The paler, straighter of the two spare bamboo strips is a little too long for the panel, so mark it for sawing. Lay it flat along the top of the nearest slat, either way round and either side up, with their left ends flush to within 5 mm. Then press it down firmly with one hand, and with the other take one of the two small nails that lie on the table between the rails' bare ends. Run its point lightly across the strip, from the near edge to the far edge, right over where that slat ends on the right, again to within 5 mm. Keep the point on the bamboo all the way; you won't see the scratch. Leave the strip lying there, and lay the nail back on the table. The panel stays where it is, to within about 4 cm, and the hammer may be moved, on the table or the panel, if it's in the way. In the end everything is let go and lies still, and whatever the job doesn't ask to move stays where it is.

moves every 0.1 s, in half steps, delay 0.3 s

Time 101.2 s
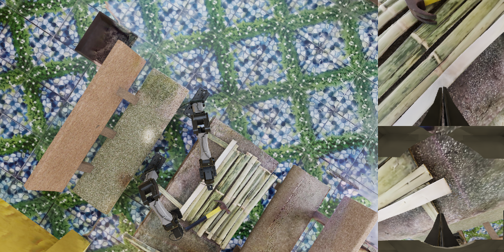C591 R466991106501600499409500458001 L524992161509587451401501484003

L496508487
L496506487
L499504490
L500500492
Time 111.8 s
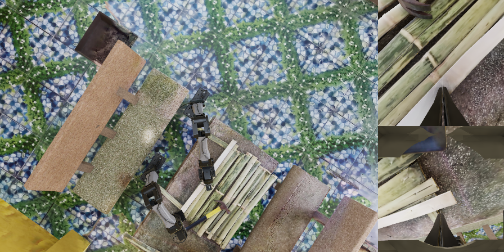C591 R471992102501600500410501456001 L523999159508585448401500484003

L494604581541500505500
L494604581541500505500
L494604581541500505500
R500502500 L494604581541500505500
R499504501501500501500 L494604581541500505500
R499506504 L494604581541500505500
R499508504504500501500 L494604581541500505500
R499510501 L494604581541500505500
R499512501 L494604581541500505500
R499510501503500503500 L494604581541500505500
R500508503 L494604581541500505500
R497510503503500503500 L494604581541500505500
R499510501 L494604581541500505500
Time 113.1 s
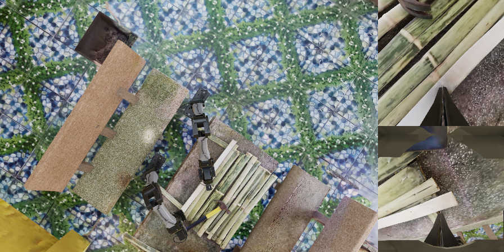C591 R471994102501600501410501456001 L523999159508585448401500484003

R499510501503500503500 L494604581541500505500
R499510501 L494604581541500505500
R497510503 L494604581541500505500
R500500500500500500500 L494604581541500505500
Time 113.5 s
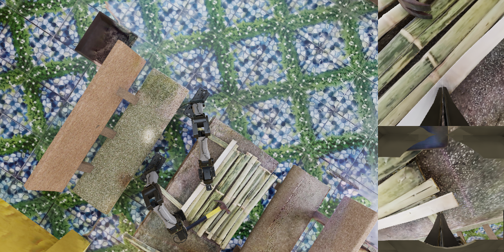C591 R472994102500600502410501456001 L523999159508585448401500484003

L494604581541500505500
L494604581541500505500
L494604581541500505500
R507502490 L494604581541500505500
R513504482499498499500 L494604581541500505500
R517506478 L494604581541500505500
R517504483497498500500 L494604581541500505500
R516504488 L494604581541500505500
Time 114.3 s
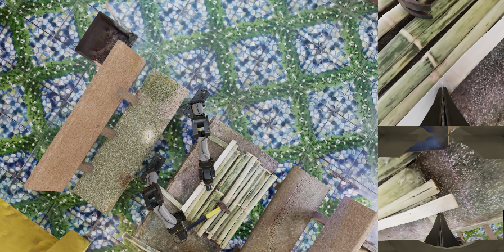C591 R472995102501600502410501456001 L523999159508585448401500484003

R514504492 L494604581541498505500
R511508492499498499500 L494604581541498505500
R511510492 L494604581541500505500
R511510492 L494604581541500505500
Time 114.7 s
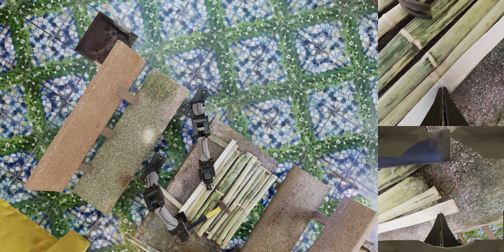C591 R474995099501600501411501455001 L523999159508585448401500484003

R514510489 L494604581541500505500
R516508488497498500500 L496604579541500505500
R517506489 L494604581541498505500
R517506489497496500500 L494604581541498505500
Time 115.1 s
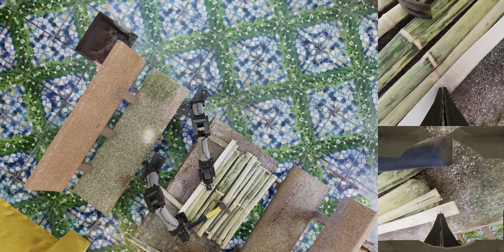C591 R475995098501600501411501455001 L523999159508585448401500484003

R516506490 L494604581541500505500
R513506490 L496604579541500505500
R513506490 L496604579541500505500
R511506492499498499500 L494604581541500505500
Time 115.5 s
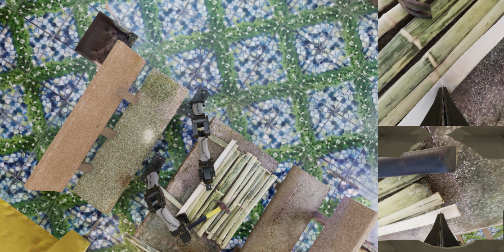C591 R477995097502600500411501454001 L523999159508585448401500484003

R513506490 L496604579541500505500
R509506494 L496604579541500505500
R507508496 L496604579541500505500
R506508497 L496604579541500505500
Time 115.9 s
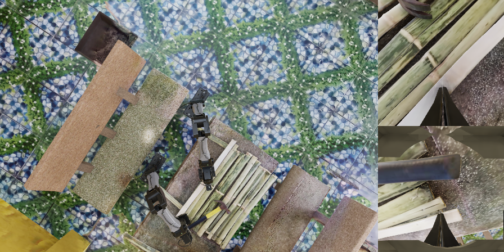C591 R478996096502600500412501453001 L523999159508585448401500484003

R504510499 L496604579541500505500
R500500500 L496604579541500505500
R500500500 L496604579541500505500
L496604579541500505500
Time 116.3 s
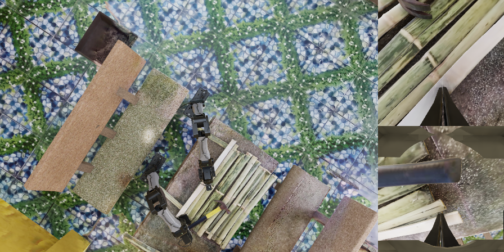C591 R479996095502600499412502453001 L523999159508585448401500484003

L496604579541500505500
L496604579541498505500
L496604579541498505500
L496604579541500505500
L496604579541500505500
L496604579541500505500
L496604579541500505500
L496604579541500505500
L496604579541500505500
L496604579541500505500
L496604579541500505500
R500470500494500497500 L496604579541498505500
R500440500490500496500 L496604579541498505500
R504424524482498490500 L496604579541500505500
R505414551476494487500 L496604579541500505500
R500422564479494487500 L496604579541500505500
R502456574480494488500 L496604579541500505500
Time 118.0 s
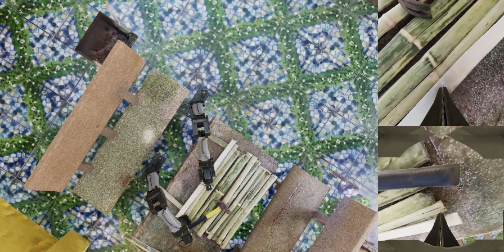C591 R480995094504600497412502453001 L523999159508585448401500484003

R500492578485496490500 L496604579541500505500
R501512591485496490500 L496604579541500505500
R505502562485498490500 L496604579541500505500
R508494551478500485500 L496590568535500505500
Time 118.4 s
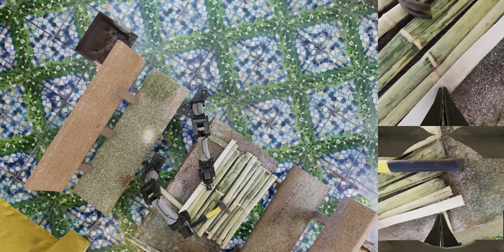C591 R481985103511599488415503447001 L523999159508585448401500484003

R510496551476500484500 L498576558531500503500
R505504571475498485500 L498564549525500503500
R505498551479500487500 L496564548525500503500
R505498545476504487500 L498544532518500502500
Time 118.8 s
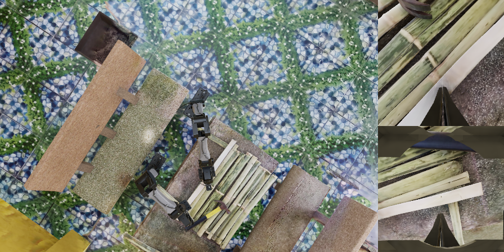C591 R483987116516598485419504441001 L523999159508585448401500484003

R506500547476504487500 L500524517510500502500
R505506565475502485500 L501504501503500500500
R502500545479504487500 L501504501
R501500541478508485500 L501486501
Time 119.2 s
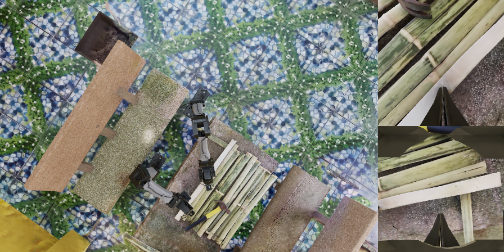C591 R485988128522595479423504436001 L523999159508585448401500484003

R504502544476508484500 L501468501
R502508562475504483500 L500450503
R501502541479508484500 L500458506
R501512524480514483500 L508446528506496500500
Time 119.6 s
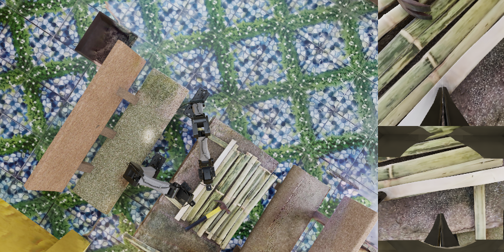C591 R486990139527593474428502431001 L523998158508585448401500484003

R502524523480514483500 L515432547506492500500
R500532528480512483500 L520418553504490501500
R503536514483512483500 L533416566501484501500
R506536489488518481500 L544432580501478501500
